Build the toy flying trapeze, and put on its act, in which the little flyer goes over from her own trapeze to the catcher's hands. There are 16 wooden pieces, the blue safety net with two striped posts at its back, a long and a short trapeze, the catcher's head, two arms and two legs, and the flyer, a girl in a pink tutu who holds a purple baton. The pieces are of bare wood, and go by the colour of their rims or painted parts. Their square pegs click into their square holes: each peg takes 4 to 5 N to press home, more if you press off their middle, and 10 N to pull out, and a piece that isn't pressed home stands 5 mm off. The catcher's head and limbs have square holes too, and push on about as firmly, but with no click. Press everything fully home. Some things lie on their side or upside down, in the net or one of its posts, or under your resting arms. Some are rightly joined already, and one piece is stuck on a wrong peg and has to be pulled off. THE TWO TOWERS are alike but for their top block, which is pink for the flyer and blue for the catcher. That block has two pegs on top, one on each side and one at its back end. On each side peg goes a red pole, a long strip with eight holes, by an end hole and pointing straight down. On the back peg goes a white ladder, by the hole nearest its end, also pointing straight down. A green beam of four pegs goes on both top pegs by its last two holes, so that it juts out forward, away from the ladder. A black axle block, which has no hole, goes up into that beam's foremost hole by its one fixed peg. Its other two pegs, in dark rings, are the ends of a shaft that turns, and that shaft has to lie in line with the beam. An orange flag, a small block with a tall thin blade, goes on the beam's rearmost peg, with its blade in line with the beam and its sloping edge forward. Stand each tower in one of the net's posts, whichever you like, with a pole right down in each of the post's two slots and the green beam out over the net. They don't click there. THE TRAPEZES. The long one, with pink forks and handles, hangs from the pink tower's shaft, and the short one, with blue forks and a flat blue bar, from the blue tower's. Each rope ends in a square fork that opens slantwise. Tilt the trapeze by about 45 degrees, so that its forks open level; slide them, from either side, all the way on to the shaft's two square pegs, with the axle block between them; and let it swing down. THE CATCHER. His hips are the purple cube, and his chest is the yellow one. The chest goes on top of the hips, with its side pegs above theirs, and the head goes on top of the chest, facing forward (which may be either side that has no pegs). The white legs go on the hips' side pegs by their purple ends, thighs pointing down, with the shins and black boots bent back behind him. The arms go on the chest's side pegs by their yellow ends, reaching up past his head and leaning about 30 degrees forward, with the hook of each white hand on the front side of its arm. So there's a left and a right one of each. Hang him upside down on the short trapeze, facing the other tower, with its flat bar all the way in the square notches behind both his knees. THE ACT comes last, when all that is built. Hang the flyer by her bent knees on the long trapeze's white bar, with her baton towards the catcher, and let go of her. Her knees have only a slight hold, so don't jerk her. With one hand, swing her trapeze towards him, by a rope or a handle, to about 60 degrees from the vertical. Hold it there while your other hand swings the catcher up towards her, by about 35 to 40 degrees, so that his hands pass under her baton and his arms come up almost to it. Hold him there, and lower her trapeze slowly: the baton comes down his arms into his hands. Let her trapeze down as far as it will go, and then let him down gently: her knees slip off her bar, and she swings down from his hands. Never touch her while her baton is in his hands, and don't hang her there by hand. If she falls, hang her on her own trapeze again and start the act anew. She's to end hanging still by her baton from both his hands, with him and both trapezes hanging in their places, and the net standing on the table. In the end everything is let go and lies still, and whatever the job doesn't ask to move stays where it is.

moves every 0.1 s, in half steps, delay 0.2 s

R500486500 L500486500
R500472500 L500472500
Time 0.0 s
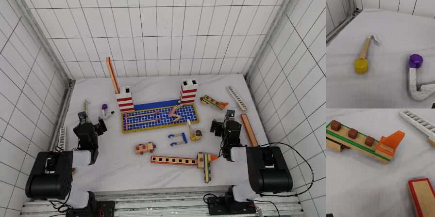C557 R579721372512547588599500486095 L407714370468538587593496535094

R500432500 L500432500
R499390505 L499392505
R501360502 L492364495497502502500
R503364489495498499500 L485368479485504502500
R509390457479494496500 L474398446465508505500
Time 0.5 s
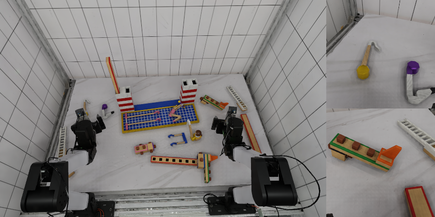C557 R579701374513541590599500486095 L407696370469534589593495535094

R514410431469492495500 L467428419450512507500
R523432404461490493500 L469456395440518506500
R526446388456488494500 L476470381437522504500
R521466389456488497500 L492484383442522498500
R514480393460488499500 L503490390450522495500
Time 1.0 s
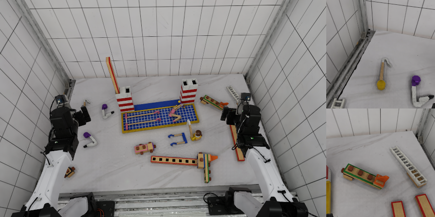C557 R584678364513547587599497487095 L398675359469547582594504534094

R506488398462488502500 L512494397456522494500
R504486399467488504500 L515488402464520491500
R502474403473490505500 L519474404471520492500
R499468402475492506500 L522466405476518491500
R493464404478492506500 L527464406481518488500
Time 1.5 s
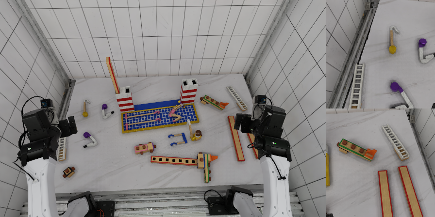C557 R591670345511564576599495489095 L395669339477567570597507525094

R488468407479492508500 L535468411484516489500
R483474414482492509500 L538474420487516487500
R479484431485492509500 L538480439491514489500
R476488442488492507500 L535482450494512490500
R475488452490492506500 L534484460496512493500
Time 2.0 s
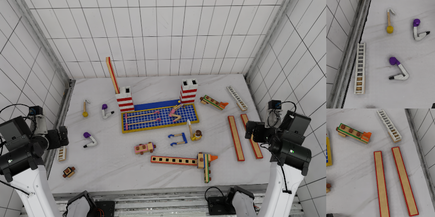C557 R593663332510570571599497488095 L397662325482573566598504522094

R478484457493494507500 L530482465499510494500
R480482463496496505500 L526482470500508496500
R483486468496496505500 L524482474502506496500
R482488471498494504500 L521484478502506496500
R485490479498496504500 L517486485503506498500
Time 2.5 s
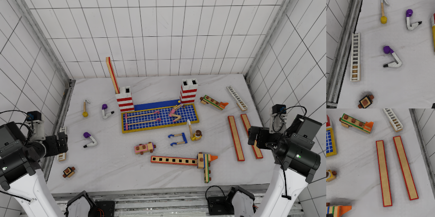C557 R591660325508573568599500488095 L400661319487576564598501519094

R483488480 L518486487503506498500
R483488480 L519486486503506498500
R485486479 L518486484503504498500
R485488483 L514486489
R484492489 L512488493504504500500
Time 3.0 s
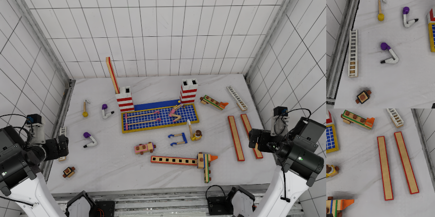C557 R591659322508574566599500487095 L402660316488576564598500519094

R486494492 L511488495504504500500
R487492494 L510488496504504500500
R487492494 L511488498504504500500
R490492495 L509488499504504500500
R490492495 L509488499505504501500
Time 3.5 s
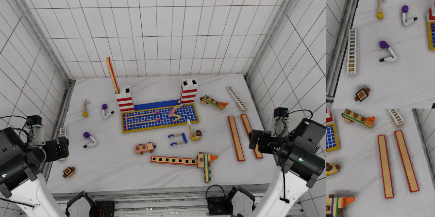C557 R590659321508575566599501488095 L403660315488576564598499519094

R490492495 L509488499505504501500
R490492495 L509488499505504501500
R490492495 L507488500504504500500
R490492495 L507488500
R490492495 L507490500
R491494496 L504490500
R493496497 L504492500
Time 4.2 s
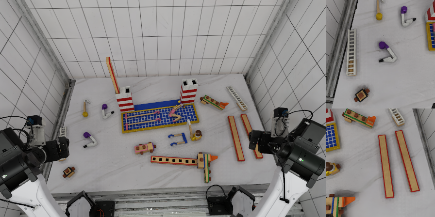C557 R590658321507574567599501489095 L403659315489575565598499518094

R496498498 L504492500
L504492500
L504492500
L504492500
L504492500
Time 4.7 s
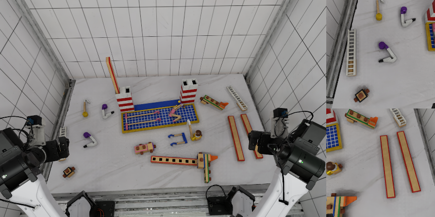C557 R589658321506574567599501490095 L403659315489575565598499518094

L502496499
L502498499
hold
hold
hold
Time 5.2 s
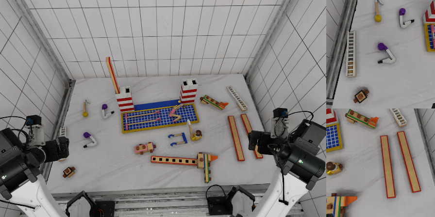C557 R589658321506574567599501490095 L404659315489575566598499517094

R489496505498496501500 L513494506500506500500
R477494509497492502500 L523490511497510499500
R452490518494484501500 L549482522497518499500
R440492520492480502500 L562480528493520500500
R444496520489484502500 L555484525492516498500
R449496517491488501500 L550486521492510498500
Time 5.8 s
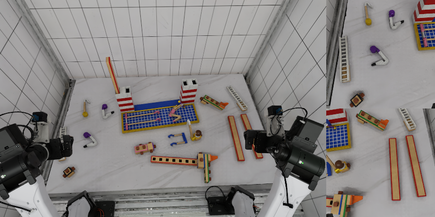C557 R579655323495574567600501507095 L414654319501574567600499499094

R445496517493488500500 L551490518493508500500
R438494517493486500500 L565490519493514500500
R434494515495486499500 L569492517496514500500
R433494513496488498500 L567494513497512502500
R432496511499486498500 L568496512498512501500
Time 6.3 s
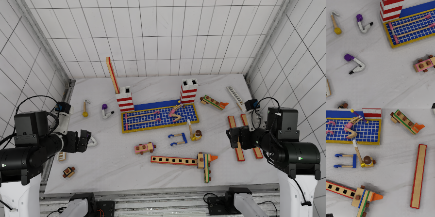C557 R564653325482576563597502526095 L428651323514576563598499481094

R432494508502486499500 L569496509501514502500
R437494508504488500500 L564498508503512501500
R440492509506490499500 L556500508505510501500
R454492514507496500500 L541496510507504500500
R464492515507498500500 L533500512507502500500
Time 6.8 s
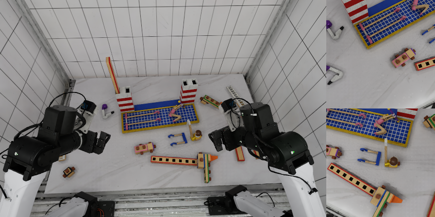C557 R547653323469578555589503546095 L446652322526578557592498460094

R471492513507500500500 L527502509506500499500
R470494512507498500500 L527506509504500500500
R474492511508498502500 L522510510503500501500
R480492513508500502500 L520510509503498501500
R481494514507502500500 L516510511503498501500
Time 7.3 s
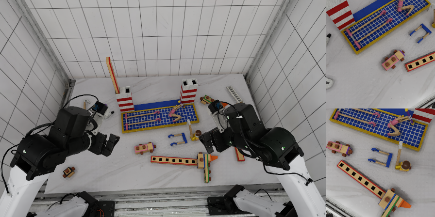C557 R541654322466578553586502551095 L452652321530577556589498455094

R480496513505500501500 L516510511504498502500
R480498513 L516510511504498502500
R481498511505500501500 L515510509504500502500
R486498511505502501500 L510510513
R492498514505504501500 L506508513
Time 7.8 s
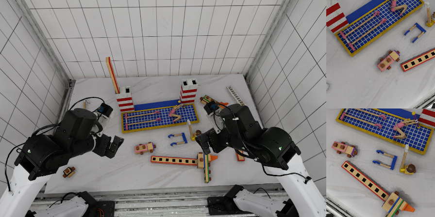C557 R537653322464577552584503554095 L456653320532577555587499451094

R495500515504506500500 L503506512503494501500
R495500515504506500500 L503506512501494502500
R497500514504506500500 L500506512501494502500
R497500514504504500500 L500506512501494502500
R497500514504504500500 L500504512503494501500
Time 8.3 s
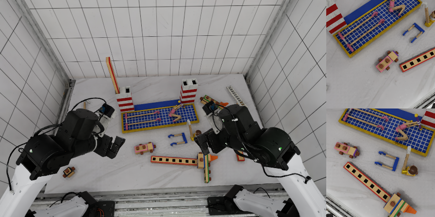C557 R537653322463577552584503555095 L456653320533577555587498451094

R497500514504504500500 L501504509503494501500
R497500514504506500500 L499504510503494501500
R497502514504506500500 L499504510503494501500
R497500514504504500500 L499504510503494501500
R497500514504504500500 L499504510503494501500
R497502514504504500500 L499504510503494501500
R497502514504504500500 L501504509
R497502514504504500500 L501502506
R497502514503504498500
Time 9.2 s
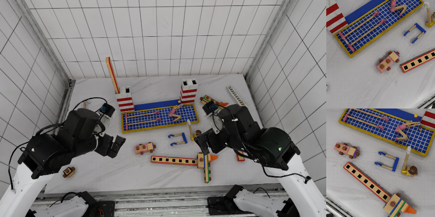C557 R537653322463577553584503555095 L456654321531577556588499452094

R497502514
R497502514
R497502514504504500500
R498500513504504500500
R498500513504504500500
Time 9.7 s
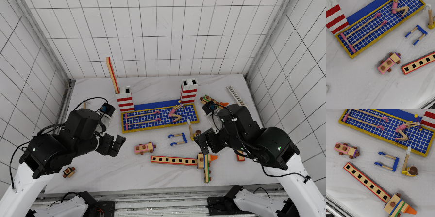C557 R537653322463577552584503555095 L456654322531576557588499453094

R497500511504504500500
R497500511 L503510505499504503500
R498500513504504500500 L507520512498508504500
R498500513504504500500 L515544524495518510492
R497500511504504500500 L523560533491528512492
R497500511504504500500 L520552530493528511495
R498500513504504500500 L519558528494534509493
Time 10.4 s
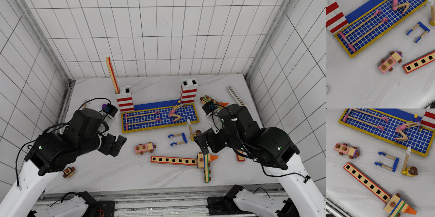C557 R537653322463577552584503555095 L457661325529580552586502448086

R498500513504504500500 L516558526495540508493
R498500513504504500500 L512556523494538506500
R497500511504504500500 L512562523494542506493
R497500511 L511568522495546503494
R499502510 L508562516496544500500
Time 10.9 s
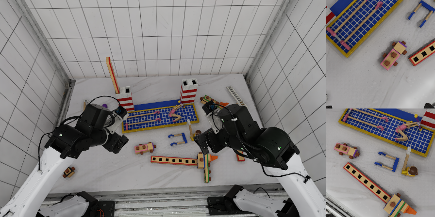C557 R537653322463577553584503555095 L458675330532585541575503434076

R499502510 L504564514496546498493
R498504508 L502566511498550492493
R498504508 L500558507499544491500
R498504508 L499562503500546488493
R500504507 L501564502503550482494
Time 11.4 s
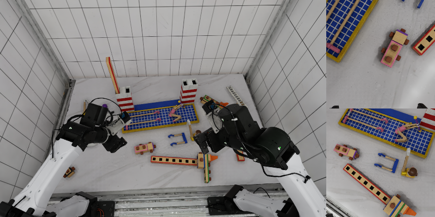C557 R537653322463576553584502554095 L455689333538588530562500421068

R500504507 L500554500503544482500
R500504507 L502558499507544477495
R500504507 L505558497512546474495
R500504507 L506548494512540474500
R499504505 L515552498514536473500
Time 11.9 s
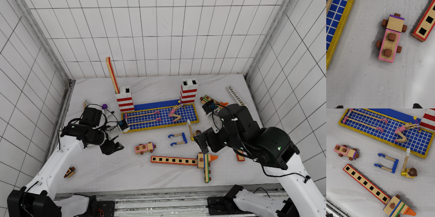C557 R537653323464576554584502554095 L451704333551584520542496409058

R499502505 L523548503517534471500
L523552503516530472500
L519534505511522477500
L524518509512518481500
L529510508511514484500
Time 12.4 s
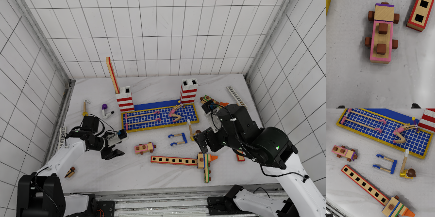C557 R536653323464576554584501554095 L452716332560578516529497404058

L527514502507510484500
L526518496501508486500
L526514496499508487500
L526510496497508488500
L525508494497506488500
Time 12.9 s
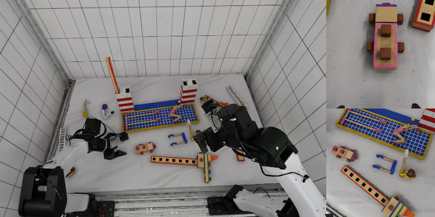C557 R536653323464576555585501553095 L455720335563575519525503403058

L524508493495504489500
L524508490493504488500
L520506490491504489500
L514502489491502489500
L512500485492502491500
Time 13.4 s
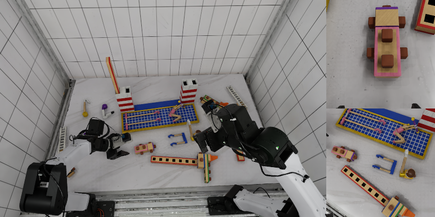C557 R536653324464576555585501553095 L457722336564574519523505403058

L512498485492504491500
L511498484492504491500
L509496485492504491500
L509496485492504491500
L511496487492504491500
L512496485492504491500
L509496485492504491500
L509496485492504491500
L509496485492504491500
L509496485492504491500
L509496485492504491500
L509498485492504491500
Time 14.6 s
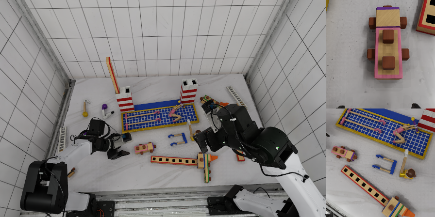C557 R536653324464576555585501553095 L457723336565574519524505403058

L507500489494502494500
L505502492495502496500
L503502493
L501502495
L500502496
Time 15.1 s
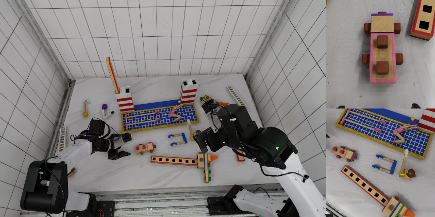C557 R536653324464576555585501553095 L459722335568572517523502403058

L500502496
L500502496
L501502495
L500502496
L500502496
L500502496
L501502495
L502502496
L509510499
L516518504
L527526507
L532528511502498499500
L526524515
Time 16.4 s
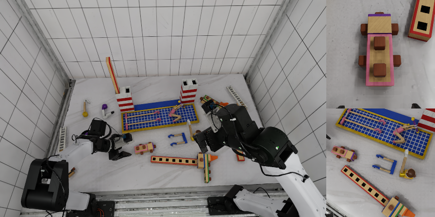C557 R536653324464576555585501553095 L461724334568572515521500402058

L519520519504494500500
L514516522505494501500
L509514518505494501500
L508514516505496504500
L507514515505496504500
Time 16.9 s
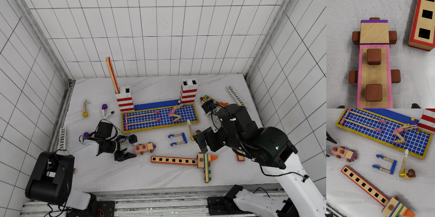C557 R536653324464576555585501553095 L466728335570570514521499402058

L508516514503496505500
L508516514505496504500
L508518514502496503500
L505516511502494503500
L500510512503494505500
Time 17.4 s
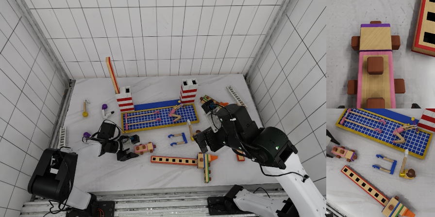C557 R536653324464576555585501553095 L468730336570570515520500402058

L497506511505496504500
L497504511505496504500
L496504509505496504500
L496504509503496505500
L495504508503496505500
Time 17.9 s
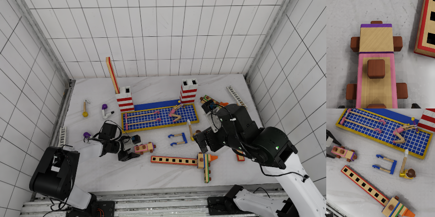C557 R536653324464576555585501553095 L469731336570570515521500402058

L496504509502496503500
L496504509
L495504508
L495504508
L496504509
L495504508
L496504509
L494506513504496507500
L492508517505494509500
L492508517505494509500
L493506516504494507500
L496504509502496503500
L500500504503498501500
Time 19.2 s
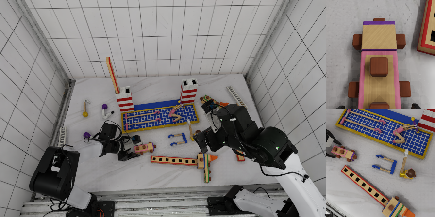C557 R536653324464576555585501553095 L468731337569571516522501402058

L500500504
L500500504
L500500504
L500500504
L500500504
L500500504
L498500504
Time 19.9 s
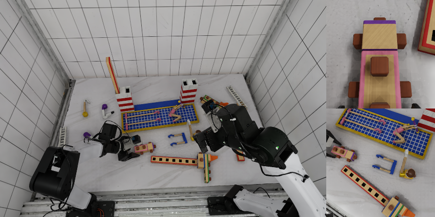C557 R536653324464576555585501553095 L468731337569570517522501403058

hold
hold
hold
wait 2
L498500501498500501460
L498500501500500500460
